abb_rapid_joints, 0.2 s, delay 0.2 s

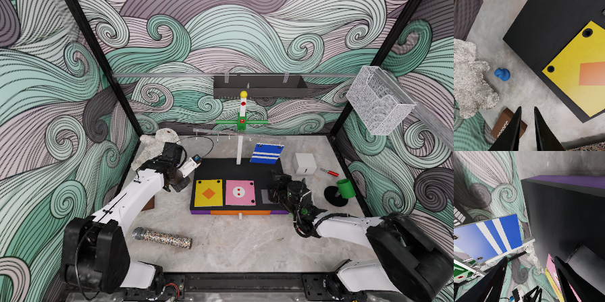R joints 29 86 26 39 10 109, 361 -133 118, 89 30 -35, -41 14 -90, 75. L joints -11 86 64 -42 -3 38, 354 244 130, 44 -3 -90, -67 -67 -31, 19. Camera -55 59 792, 65 0 -76, 0 -100 0
T_ROB_R: MoveAbsJ [28.9,85.8,25.6,38.6,10.1,109.3], vmax, fine, tool0;
T_ROB_R: g_MoveTo 75.1;
T_ROB_L: MoveAbsJ [-10.6,86.5,64.3,-41.9,-3.0,38.0], vmax, fine, tool0;
T_ROB_L: g_MoveTo 19.0;

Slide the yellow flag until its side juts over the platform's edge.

T_ROB_L: MoveAbsJ [-25.0,104.4,82.5,-46.5,-10.4,60.7], vmax, fine, tool0;
T_ROB_L: g_MoveTo 0.0;
